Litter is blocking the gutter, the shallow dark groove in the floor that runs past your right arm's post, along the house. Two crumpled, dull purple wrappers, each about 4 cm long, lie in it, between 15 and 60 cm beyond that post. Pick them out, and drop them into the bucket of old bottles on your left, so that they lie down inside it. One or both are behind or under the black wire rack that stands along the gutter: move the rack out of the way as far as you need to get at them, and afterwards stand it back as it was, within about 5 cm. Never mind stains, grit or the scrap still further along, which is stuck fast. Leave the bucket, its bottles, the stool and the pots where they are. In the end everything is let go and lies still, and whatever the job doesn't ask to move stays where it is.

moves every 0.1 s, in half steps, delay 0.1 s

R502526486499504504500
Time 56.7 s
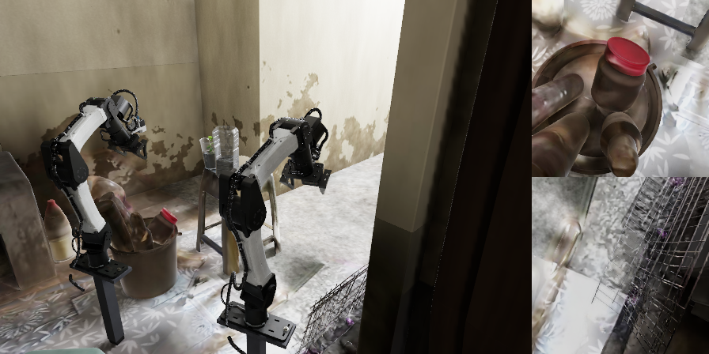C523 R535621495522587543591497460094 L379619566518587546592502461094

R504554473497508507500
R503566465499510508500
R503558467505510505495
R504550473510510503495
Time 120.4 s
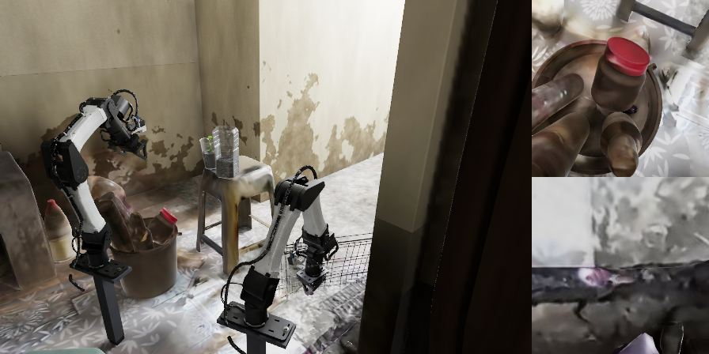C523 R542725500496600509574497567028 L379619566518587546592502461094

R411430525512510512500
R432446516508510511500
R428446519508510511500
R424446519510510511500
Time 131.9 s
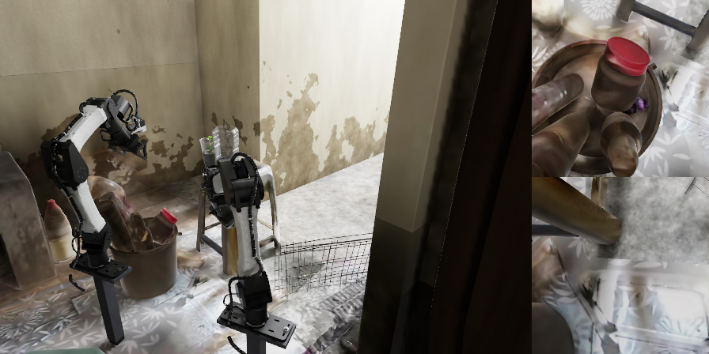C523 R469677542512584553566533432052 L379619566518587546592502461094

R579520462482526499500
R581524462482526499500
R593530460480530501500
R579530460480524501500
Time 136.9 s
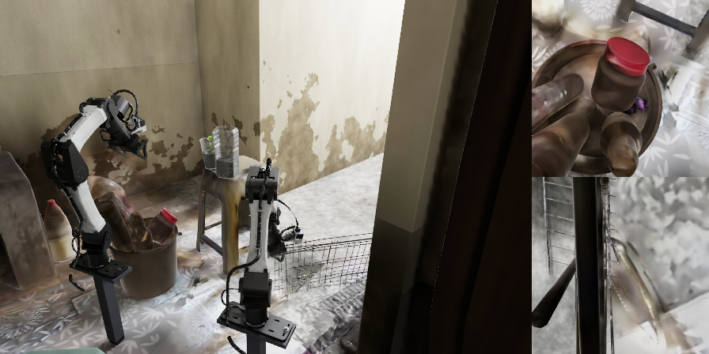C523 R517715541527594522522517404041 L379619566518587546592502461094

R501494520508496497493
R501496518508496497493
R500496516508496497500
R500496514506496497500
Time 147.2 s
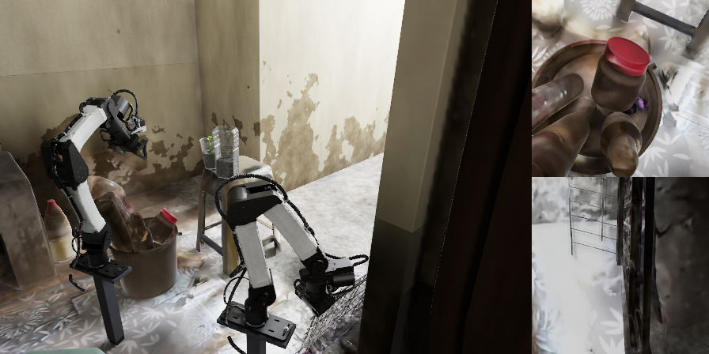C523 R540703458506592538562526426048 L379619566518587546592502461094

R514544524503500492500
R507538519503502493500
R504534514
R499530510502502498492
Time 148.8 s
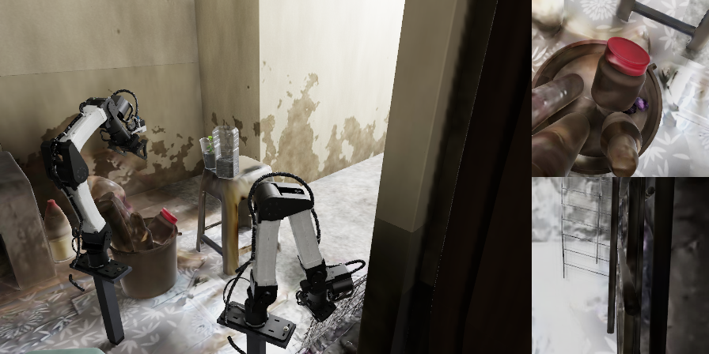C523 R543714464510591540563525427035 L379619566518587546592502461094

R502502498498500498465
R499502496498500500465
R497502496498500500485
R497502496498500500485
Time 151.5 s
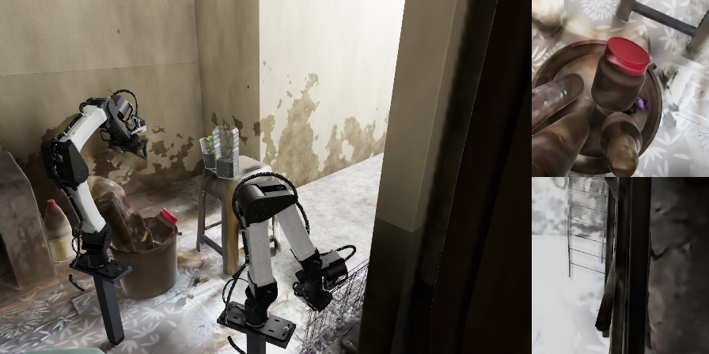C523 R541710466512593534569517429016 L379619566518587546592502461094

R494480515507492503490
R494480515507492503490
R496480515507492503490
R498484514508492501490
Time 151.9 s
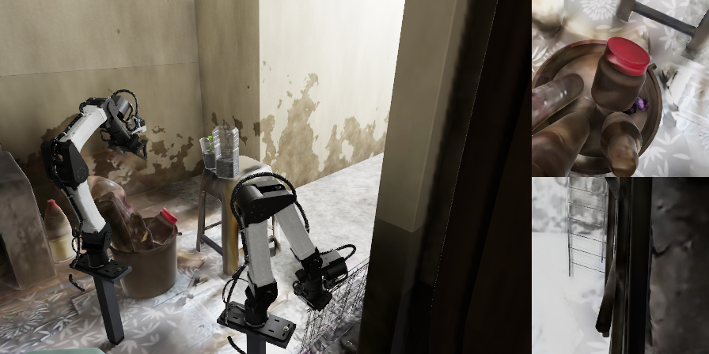C523 R541709466511594534569517430016 L379619566518587546592502461094

R500488514508494499490
R502492514508494499490
R504492514508494497490
R506494513508494497490
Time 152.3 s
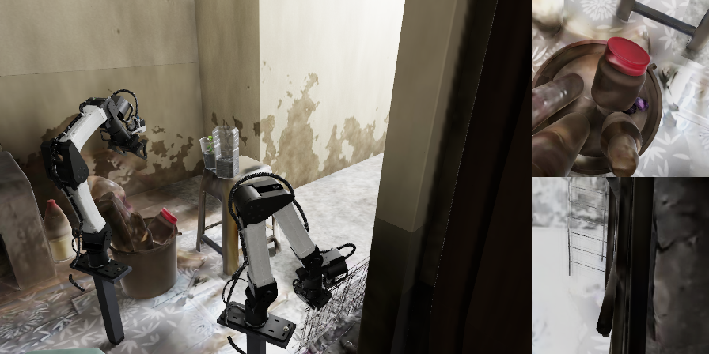C523 R539708466509594534569518430016 L379619566518587546592502461094

R506494511508496497490
R508494511506498497490
R509494509506500497490
R511496508505500495490
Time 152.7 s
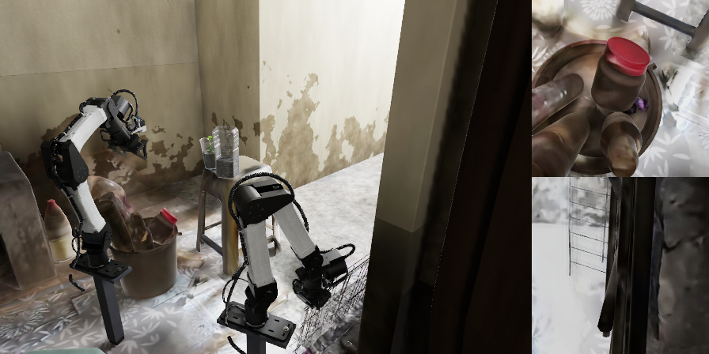C523 R538708467507593535571520432016 L379619566518587546592502461094

R511496506503502495490
R511496506
R511496506
R511496506
R511506504
R511514504503504495490
R510516503504504497490
R508522501502504498490
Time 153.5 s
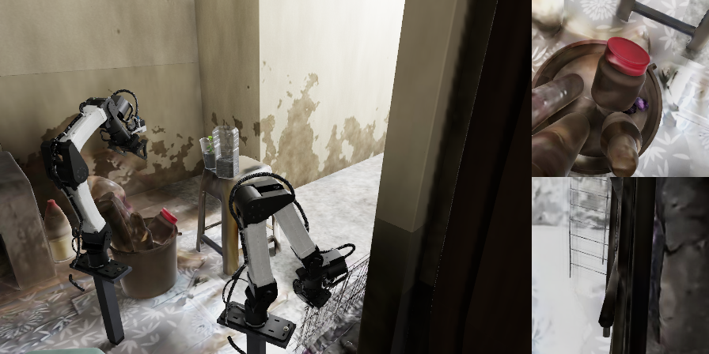C523 R539708468507593536571521433016 L379619566518587546592502461094

R504524497502506498490
R501526494500506498490
R497530490498508500490
R494532489498508500490
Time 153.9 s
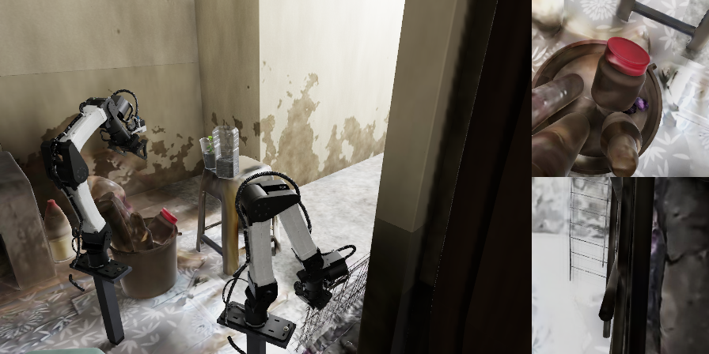C523 R540710469508592539572521434016 L379619566518587546592502461094

R494530487496508503490
R491526483494510503490
R491522481494510503490
R489520481492510503490
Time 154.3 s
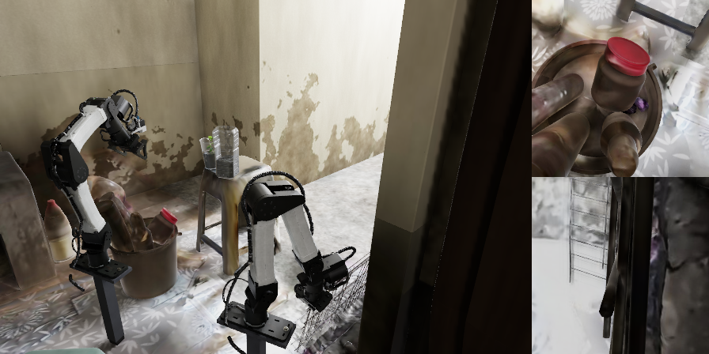C523 R541711470509591540572522434016 L379619566518587546592502461094

R489520481492510503490
R491518481493510505490
R491516481493508505490
R493514481492508503490
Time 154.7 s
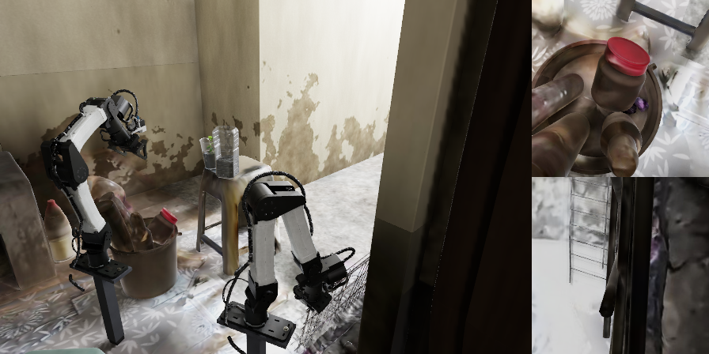C523 R540712470510591541572522434016 L379619566518587546592502461094

R493512483492506503490
R493510483490506503490
R495510482490504503490
R496508484490504503490
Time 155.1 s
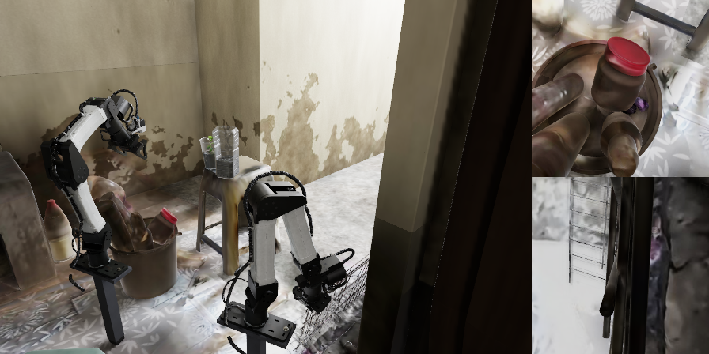C523 R540712470510591541571523433016 L379619566518587546592502461094

R496508484490504503490
R496508484490504503490
R496508484490504503490
R496508486492502503490
R496506486492502503490
R496506486492502503490
R496506488492502501490
R496504488494502501490
R499504490
R499504490
R499504492
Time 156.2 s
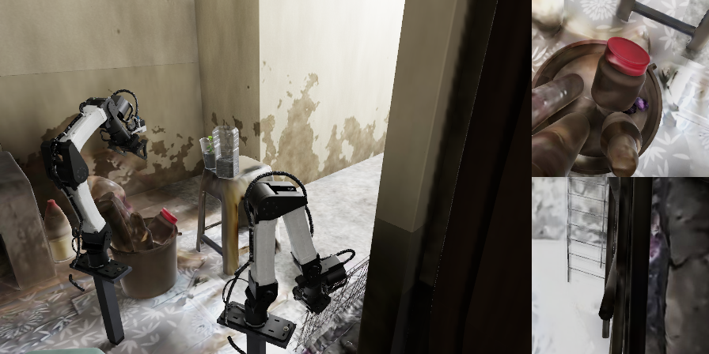C523 R540713469509591541570523432016 L379619566518587546592502461094

R499504492
R499502494
R499502494
R499502494496500499540
R499502494496500499540
R496500501500498502530
R491494520513494504500
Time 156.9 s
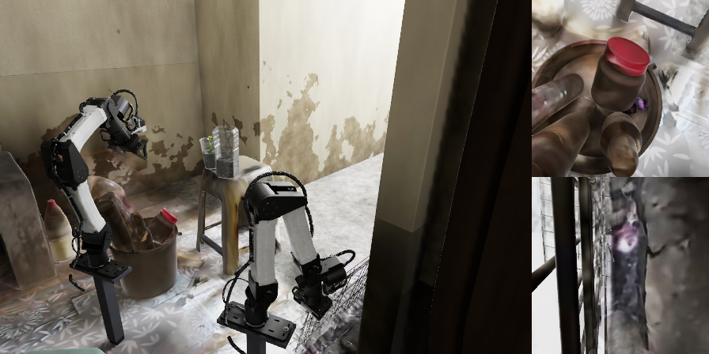C523 R541714465512594532568515428054 L379619566518587546592502461094

R490492526517494504500
R492490527517494504500
R490490526517494504500
R488462512515494504500
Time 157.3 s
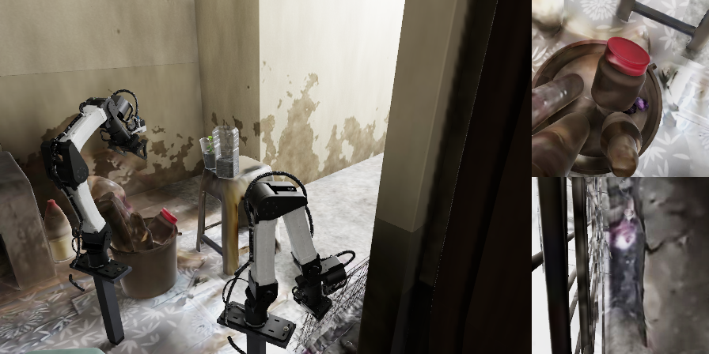C523 R541714465512594532568516429055 L379619566518587546592502461094

R488436498512494502500
R487402480510496503500
R483386468509494505500
R472378462505494509500
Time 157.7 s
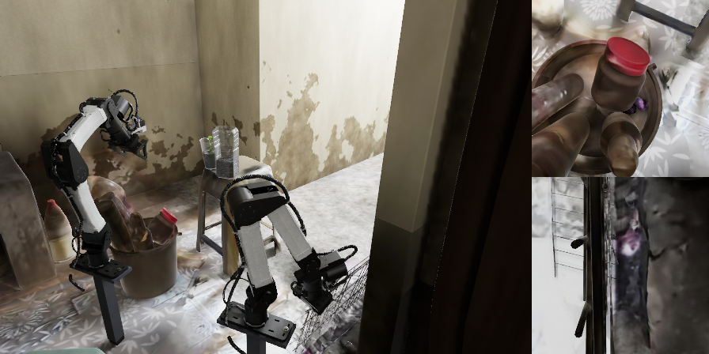C523 R542704464515592537568517429055 L379619566518587546592502461094

R458378460504490514500
R452422477502488516500
R454460493505488518500
R458492504504490516500
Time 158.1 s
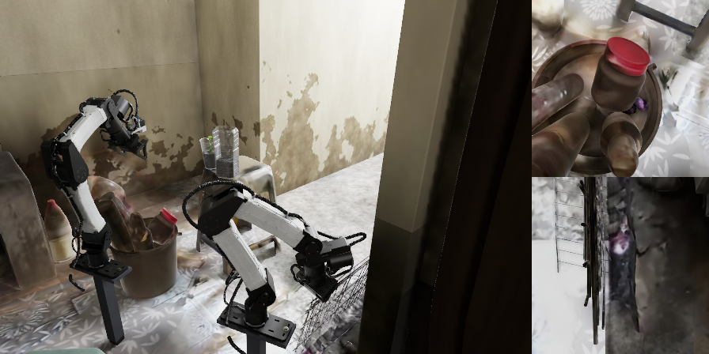C523 R542687457517591537568517428055 L379619566518587546592502461094

R475492508505492509500
R489490510505494503500
R495490509506496501500
R501490508
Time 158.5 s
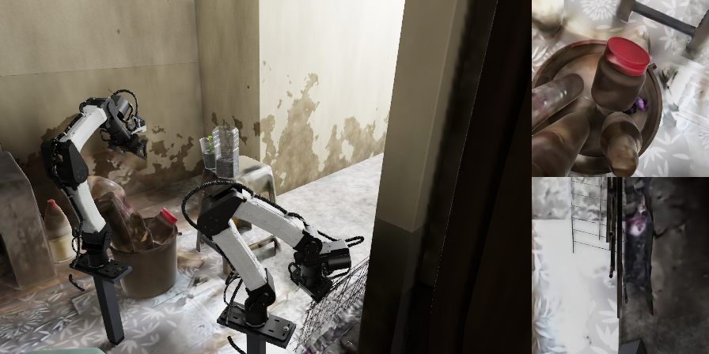C523 R537688457510592538569521430055 L379619566518587546592502461094

R505490505
R507490505
R506494501
R504496501
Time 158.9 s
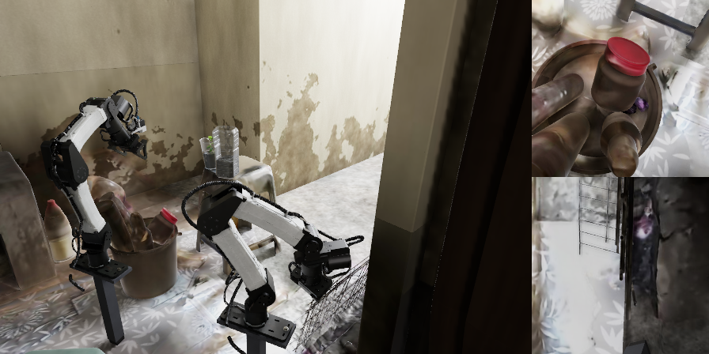C523 R537687458509591540569523432055 L379619566518587546592502461094

R502500500
hold
hold
hold
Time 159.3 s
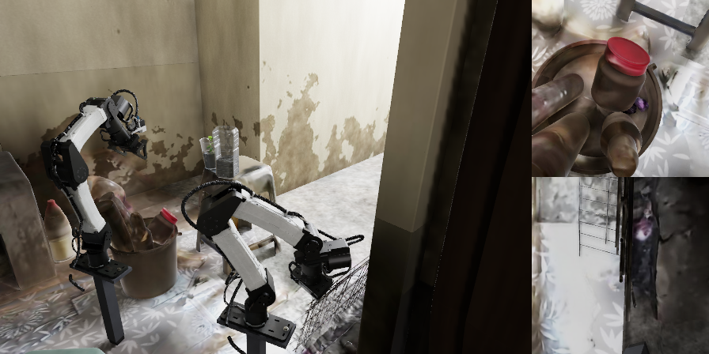C523 R537686458510591540570523432055 L379619566518587546592502461094

hold
hold
hold
hold
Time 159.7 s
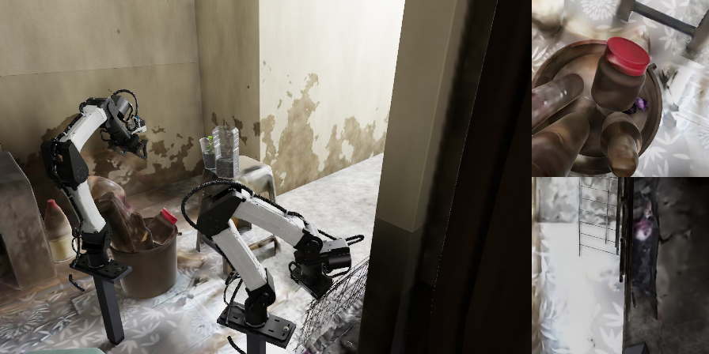C523 R537686458510591540570523432055 L379619566518587546592502461094

hold
hold
hold
hold
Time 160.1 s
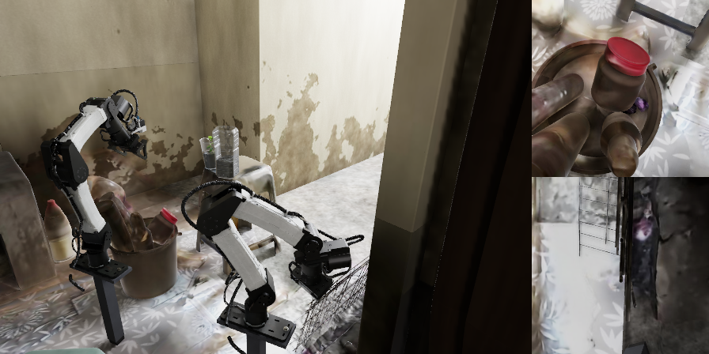C523 R537686458510591540570523432055 L379619566518587546592502461094

done
